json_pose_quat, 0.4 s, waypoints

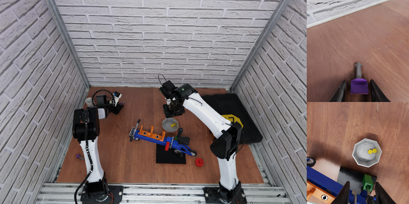R 360 -39 192, 24 6 -97, 25 -97 0, 39. L 554 298 18, 71 -43 -56, -52 -85 -1, 36. Camera -115 66 891, 63 -1 -78, 1 -100 2
{"right": {"position": [0.360, -0.039, 0.192], "rotation": [0.015, -0.984, -0.125, -0.124], "gripper": 0.039}, "left": {"position": [0.554, 0.298, 0.018], "rotation": [0.122, 0.850, -0.240, 0.453], "gripper": 0.036}}

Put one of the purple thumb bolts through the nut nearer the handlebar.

{"left": {"position": [0.554, 0.299, 0.017], "rotation": [0.121, 0.851, -0.239, 0.452], "gripper": 0.000}}
